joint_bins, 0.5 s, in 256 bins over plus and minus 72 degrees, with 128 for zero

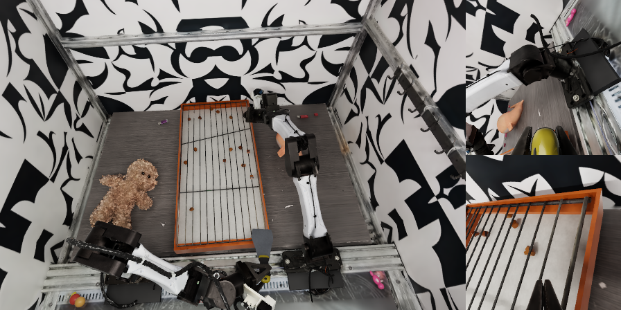R joints 9 148 125 -16 -28 16, 644 -126 81, 60 57 -56, 30 -81 -50, 0. L joints -110 95 40 36 -39 51, -48 -127 151, 33 -90 -28, -51 9 -86, 20. Camera -187 -31 980, 56 -2 -83, -6 -100 -1

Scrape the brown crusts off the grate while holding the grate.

128 128 128 128 128 128 0 171 126 123 136 170 143 0
